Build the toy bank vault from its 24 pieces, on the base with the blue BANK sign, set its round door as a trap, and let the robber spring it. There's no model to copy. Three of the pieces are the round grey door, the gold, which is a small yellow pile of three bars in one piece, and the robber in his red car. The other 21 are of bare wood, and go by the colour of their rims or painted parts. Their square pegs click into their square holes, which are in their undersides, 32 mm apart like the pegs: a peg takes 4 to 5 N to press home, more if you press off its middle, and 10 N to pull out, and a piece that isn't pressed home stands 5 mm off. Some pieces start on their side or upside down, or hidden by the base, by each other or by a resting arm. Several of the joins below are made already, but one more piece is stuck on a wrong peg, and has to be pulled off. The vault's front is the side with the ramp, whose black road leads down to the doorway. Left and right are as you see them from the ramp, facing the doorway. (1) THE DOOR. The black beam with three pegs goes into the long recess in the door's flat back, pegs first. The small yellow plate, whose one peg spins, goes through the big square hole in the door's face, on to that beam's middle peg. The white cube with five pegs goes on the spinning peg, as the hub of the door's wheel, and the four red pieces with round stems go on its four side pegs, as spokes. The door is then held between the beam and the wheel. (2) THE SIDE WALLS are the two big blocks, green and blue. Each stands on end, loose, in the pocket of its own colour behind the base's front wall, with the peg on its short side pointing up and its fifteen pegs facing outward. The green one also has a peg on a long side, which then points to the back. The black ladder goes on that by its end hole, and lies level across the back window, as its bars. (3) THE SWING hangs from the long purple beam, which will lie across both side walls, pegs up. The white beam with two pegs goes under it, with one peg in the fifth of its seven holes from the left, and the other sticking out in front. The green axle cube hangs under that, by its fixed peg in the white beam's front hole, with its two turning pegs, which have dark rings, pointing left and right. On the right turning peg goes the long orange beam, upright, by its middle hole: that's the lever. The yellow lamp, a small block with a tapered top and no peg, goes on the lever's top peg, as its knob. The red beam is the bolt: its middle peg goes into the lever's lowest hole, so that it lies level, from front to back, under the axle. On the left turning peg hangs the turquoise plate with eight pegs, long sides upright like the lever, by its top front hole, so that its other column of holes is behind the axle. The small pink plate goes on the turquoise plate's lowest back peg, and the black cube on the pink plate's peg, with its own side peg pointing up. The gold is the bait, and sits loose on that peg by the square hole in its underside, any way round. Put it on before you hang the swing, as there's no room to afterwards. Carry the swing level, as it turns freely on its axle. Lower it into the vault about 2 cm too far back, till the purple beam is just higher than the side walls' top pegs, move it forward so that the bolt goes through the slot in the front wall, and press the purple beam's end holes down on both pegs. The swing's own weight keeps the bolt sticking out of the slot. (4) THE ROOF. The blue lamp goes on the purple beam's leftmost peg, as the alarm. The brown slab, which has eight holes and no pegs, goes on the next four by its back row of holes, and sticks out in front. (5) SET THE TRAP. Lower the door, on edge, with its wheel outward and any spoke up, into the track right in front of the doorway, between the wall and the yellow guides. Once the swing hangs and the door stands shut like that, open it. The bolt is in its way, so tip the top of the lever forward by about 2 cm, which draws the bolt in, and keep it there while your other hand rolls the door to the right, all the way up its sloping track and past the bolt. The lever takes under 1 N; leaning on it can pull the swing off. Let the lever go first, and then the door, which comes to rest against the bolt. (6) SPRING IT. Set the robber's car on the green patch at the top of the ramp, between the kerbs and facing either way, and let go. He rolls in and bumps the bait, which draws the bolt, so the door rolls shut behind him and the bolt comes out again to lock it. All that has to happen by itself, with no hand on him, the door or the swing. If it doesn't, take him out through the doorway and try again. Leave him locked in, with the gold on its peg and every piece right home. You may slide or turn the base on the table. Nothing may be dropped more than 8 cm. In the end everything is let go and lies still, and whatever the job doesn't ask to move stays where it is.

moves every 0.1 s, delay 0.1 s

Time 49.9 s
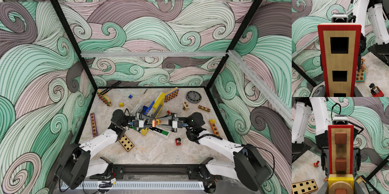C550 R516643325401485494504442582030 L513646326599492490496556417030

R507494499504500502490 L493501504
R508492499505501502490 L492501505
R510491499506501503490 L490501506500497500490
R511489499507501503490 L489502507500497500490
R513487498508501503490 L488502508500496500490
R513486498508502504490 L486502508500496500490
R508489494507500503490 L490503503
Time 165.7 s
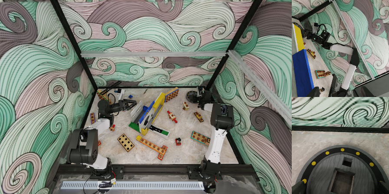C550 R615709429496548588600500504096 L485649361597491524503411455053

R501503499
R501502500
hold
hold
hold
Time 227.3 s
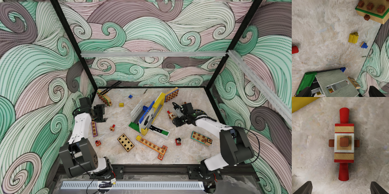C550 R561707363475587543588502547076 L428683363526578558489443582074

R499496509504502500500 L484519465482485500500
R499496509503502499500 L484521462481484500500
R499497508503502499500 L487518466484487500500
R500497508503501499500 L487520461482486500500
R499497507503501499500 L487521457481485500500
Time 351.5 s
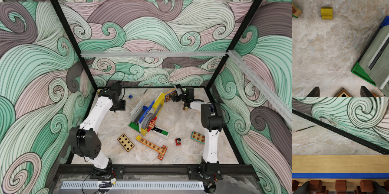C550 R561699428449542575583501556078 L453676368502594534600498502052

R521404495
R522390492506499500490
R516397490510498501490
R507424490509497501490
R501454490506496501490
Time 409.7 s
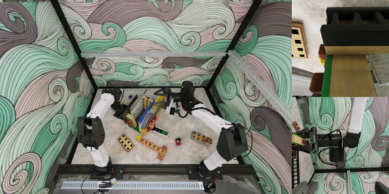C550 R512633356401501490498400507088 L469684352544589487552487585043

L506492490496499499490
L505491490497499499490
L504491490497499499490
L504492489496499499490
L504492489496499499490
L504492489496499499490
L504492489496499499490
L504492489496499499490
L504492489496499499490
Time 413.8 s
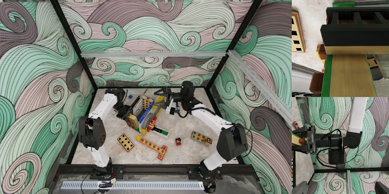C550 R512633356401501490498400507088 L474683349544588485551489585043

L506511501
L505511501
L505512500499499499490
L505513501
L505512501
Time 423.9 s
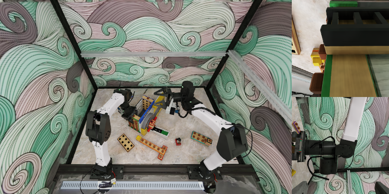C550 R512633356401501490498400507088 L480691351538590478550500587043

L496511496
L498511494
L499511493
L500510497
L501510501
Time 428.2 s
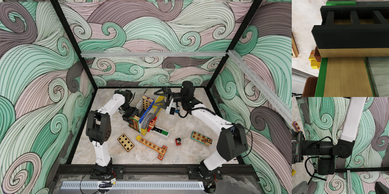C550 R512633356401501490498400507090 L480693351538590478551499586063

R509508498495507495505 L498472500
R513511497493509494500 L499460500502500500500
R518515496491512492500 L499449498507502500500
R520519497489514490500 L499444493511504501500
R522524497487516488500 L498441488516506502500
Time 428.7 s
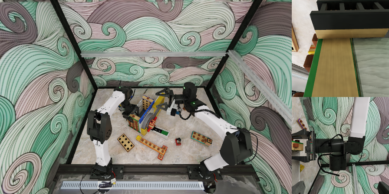C550 R516635355400507499493401515096 L481686353538590479551499586063

R523527497485517487500 L499436485521507502500
R525531496484518486500 L496435485525510502500
R526532496483518485500 L493439486527511503500
R526532496483519485500 L483453492526513505500
R526532496483519485500 L477464497525515507500
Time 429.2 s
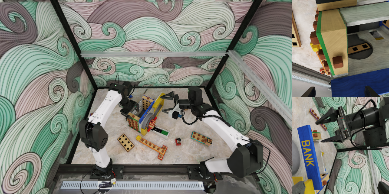C550 R524642354404523517484407533096 L481669350536593496558481579063

R527533495483519485500 L469478504522519509500
R528533495482519485500 L465488509519521511500
R528533494482519486500 L458498512516523512500
R528533494481519486500 L456503514515524513500
R528533493481520486500 L455504517516526513500
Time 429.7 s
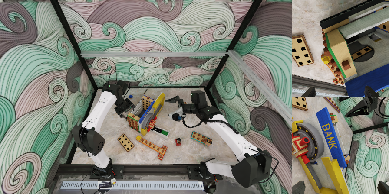C550 R534653352417545533478419554096 L469668352526596505577476559063

R529531493482520486500 L456504519517526513500
R522523494486515490500 L468497516515520510500
R521523493486514490500 L468496517516520510500
R522525492485515490500 L466495520518520510500
R518519493488512492500 L471494516515516509500
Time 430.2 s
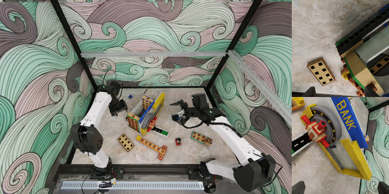C550 R542660351431561539479431570096 L458674357518598508590480538063

R519519492488513491500 L469490517517515510500
R522520492487515490500 L469487520519516510500
R526523491486517488500 L464489519519516511500
R528523491485518488500 L461487520519515512500
R528523491485519487500 L465484518519515513500
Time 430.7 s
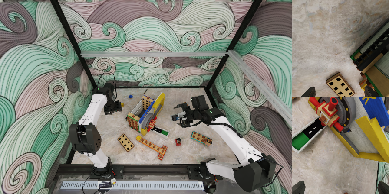C550 R550668349447575540485445582096 L446679362512598515597485521063

R528523491484519487500 L469482517519515513500
R528524492484520487500 L471481515517513512500
R528525492483520487500 L472479515516511511500
R528524492483520487500 L480478512514508509500
R528523491484520487500 L487478509512505507500
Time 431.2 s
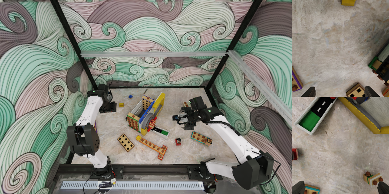C550 R561678346471590534499465594096 L435682366505597524600494505063

R528522491484520486500 L493477506511504505500
R528522490484519486500 L494476505510502504500
R529522491484519486500 L495476504510501504500
R529522490484519486500 L495477504510501503500
R529521490485520487500 L495477504510501503500
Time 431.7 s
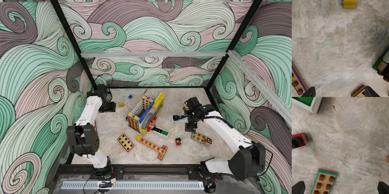C550 R570687344491597522514480597096 L434682367504597525600496502063

R528521490485519487500 L495477503509501503500
R527519490486518487500 L495477503509500503500
R526519489486517488500 L495477503509500503500
R523517489487515489500 L495477503509500503500
R522515490488514490500 L495476504509500503500
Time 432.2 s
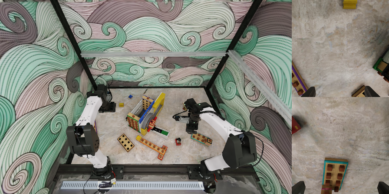C550 R580696342511599504535492593096 L434682367504597525600496502063

R519515489489512490500 L495477503509500503500
R518514489489511491500 L495476503509500503500
R515514489491509493500 L495477503509500503500
R513514489492507495500 L495477503509500503500
R510513489493505496500 L495477503509500503500
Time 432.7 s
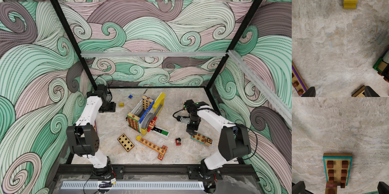C550 R585701341518598495546496589096 L434682367504597525600496502063

R507511490494502497500 L495476503509500503500
R505511491495501498500 L495477503509500503500
R505512492496501498500 L496479504508500502500
R505513492496501498500 L496483504507500502500
R505513493496501499500 L496484504506500502500
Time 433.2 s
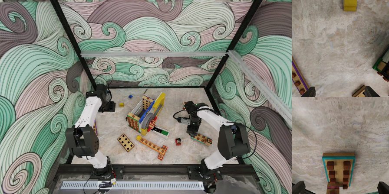C550 R587704340521598492548497588096 L434680367503596527600497502063

R505512494496500499500 L496484504506500502500
R504509494496500499500 L496484504506500502500
R503507493496500499500 L496485504506500502500
R502505493495500499500 L496485504506500502500
R502505493495500499500 L497485504506500502500
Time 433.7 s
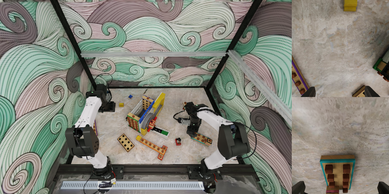C550 R587706340520598493549496587096 L434680367502596528600497502063

R502505493495499499500 L497486504506500501500
R502504493495499499500 L497486504506500501500
R502504493495499499500 L497486504506500501500
R502504493495500499500 L498487504505500501500
R502504493496500499500 L498488504505500501500
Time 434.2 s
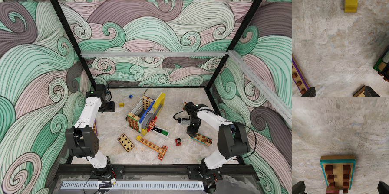C550 R587706340521598492549496587096 L434679367502596529600497502063

R502504493496500499500 L498489504505500501500
R502503493496499499500 L498490504504500501500
R502503492495499499500 L498491503504500501500
R502503492495499499500 L498491503503500501500
R502503492495500499500 L498491503503500501500
R502503492495500499500 L498491503503500501500
R502503492495500499500 L498491503503500501500
R502503492495499499500 L498492503503500501500
R502503492495499499500 L498492503503500501500
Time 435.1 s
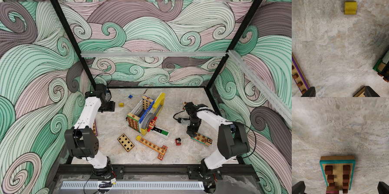C550 R587706340521598492549496587096 L433678367502595531600498501063

R502503492496499499500 L499493502
R502503492496500499500 L499494502
R502503492496500499500 L499495502
R502502493496499499500 L499495502
R502502493496499499500 L499495502
R502502493496499499500 L499495502
R502502493496500499500 L499495502
R502502493496500499500 L500495502
R502502493496500499500 L500496502
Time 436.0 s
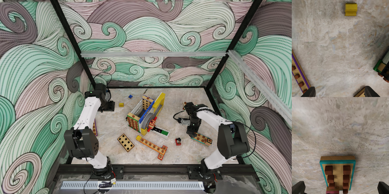C550 R587707340521598492549497587096 L433677367501595532600498501063

R502502493496499499500 L500498501
R502502493496499499500
R502502493496499499500
R502502493496500499500
R502502493496500499500
R502502494497500499500
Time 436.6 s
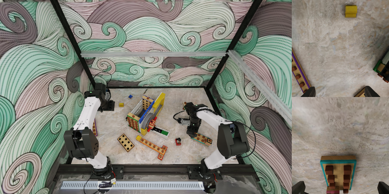C550 R588707339521597491549497587096 L433676368501595533600498501063

R501501495
R501501495
R501501495
R501501495
R501501495
R501501496
R501501497
hold
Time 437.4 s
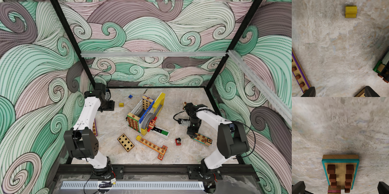C550 R588707338522597489549499587096 L433676368501594533600498501063

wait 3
R501505499
R503510498
R504513499
R504515503
R503515506
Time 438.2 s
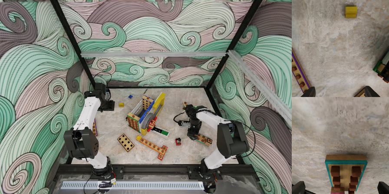C550 R589711335522596486550501587096 L433676368501594533600498501063

R502515507503499501500
R502514507503499501500
R501510508503499501500
R501508508504499501500
R501508508504499501500
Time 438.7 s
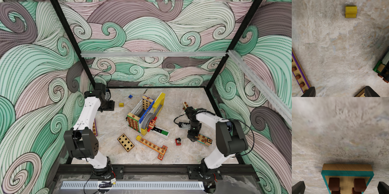C550 R590715335522596486550502587096 L433676368501594533600498501063

R501508507503499501500
R501507506
R501507507503499500500
R501506506
R501505506
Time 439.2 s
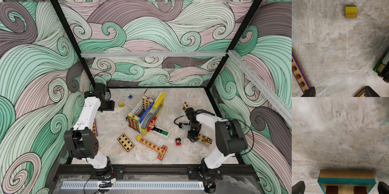C550 R591718335522597486549501587096 L433676368501594533600498501063

R500503506
R500502506
R500502506
R500502506
R500502505
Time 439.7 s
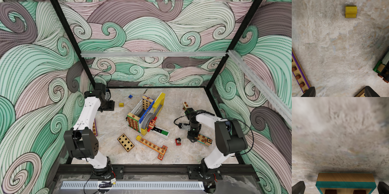C550 R591718335522597487549500587096 L433676368501594533600498501063

R500501505
R500501505
R500501505
R500501505
R500501505
R500501505
R500501505
R500500503
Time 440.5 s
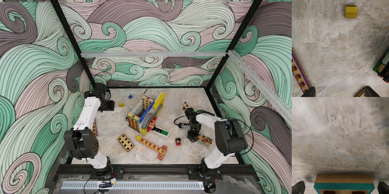C550 R591719336522597488549499587096 L433676368501594533600498501063

R500500502
R500500501500500501460
R500500501500500501460
R500500501500500500460
R499500501500500500460
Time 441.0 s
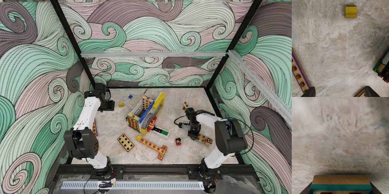C550 R591719336522597488549499587063 L433676368501594533600498501063

R499500501500500501460
R498500501500500501460
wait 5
R499491501
R500483501
R500469501
R500458500
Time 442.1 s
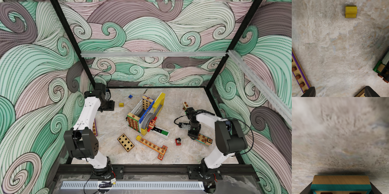C550 R591718337522597488549499587063 L433676368501594533600498501063

R497454508507504500490
R495457514512507500490
R493464522516511500490
R491469527519514501490
R489471532521515502490
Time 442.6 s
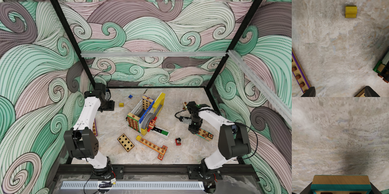C550 R590705343521598498554491584063 L433676368501594533600498501063

R489471537524516503490
R488468541527516504490
R487467543528517505490
R486464544529517506490
R486462545530517507490
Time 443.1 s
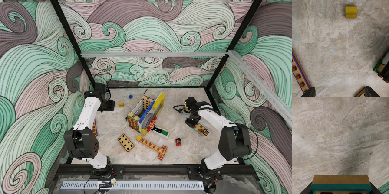C550 R585698355518597517569475568063 L433676368501594533600498501063

R486460545530517508490
R485458544530517508490
R484457543531518509490
R483456542531518509490
R483456539531519510490
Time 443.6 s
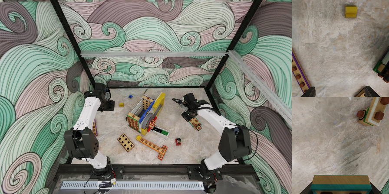C550 R580692367517591538581466547063 L433676368501594533600498501063

R483454539532520510490
R483455536532520510490
R483455534533521511490
R482457530533521511490
R482460527533522511490
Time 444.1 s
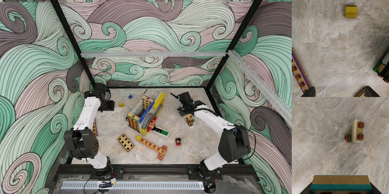C550 R573685375519580556591463521063 L433676368501594533600498501063

R483466520532523510490
R484471516531524510490
R485476510531524509490
R485479507532524509490
R486483502531523508490
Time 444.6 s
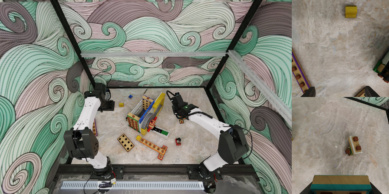C550 R565682377527567570594467496063 L433676368501594533600498501063

R488485500531523508490
R490483498531522509490
R491482496531520509490
R493480495530518509490
R494480494529516509490
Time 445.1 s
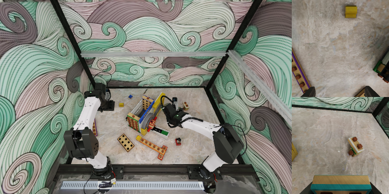C550 R559684373538549578592474471063 L433676368501594533600498501063

R495479494527515509490
R496480493525513509490
R499481496521510508490
R500482496519509507490
R500483496518508507490
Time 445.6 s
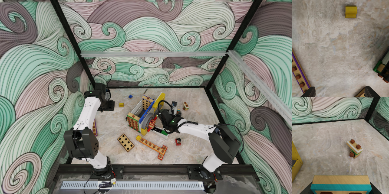C550 R556683370544536582590485458063 L433676368501594533600498501063

R498482497516507506490
R498484496515507506490
R499485496514507505490
R499486496514506505490
R499486495514506505490
